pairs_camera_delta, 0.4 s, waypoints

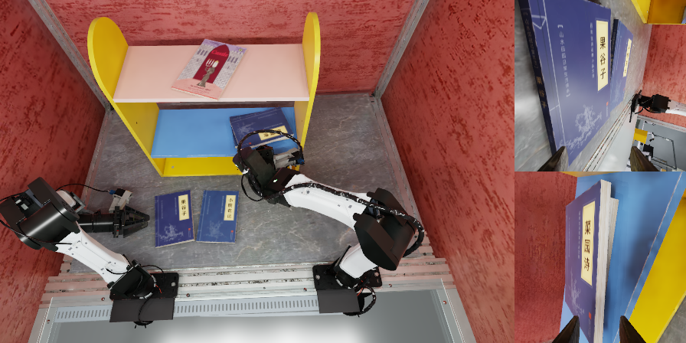R 21 -61 866, 3 -53 85, 23 83 51, 31. L -360 159 898, 89 4 45, 40 -53 -75, 49. Camera 919, -2 -49 -87

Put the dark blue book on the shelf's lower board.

R: position x=-30 y=+21 z=+5 rotation rx=-4.7 ry=-1.4 rz=-8.1 grip=+2 | L: position x=-3 y=+0 z=+1 rotation rx=+0.0 ry=-0.2 rz=+0.5 grip=-1
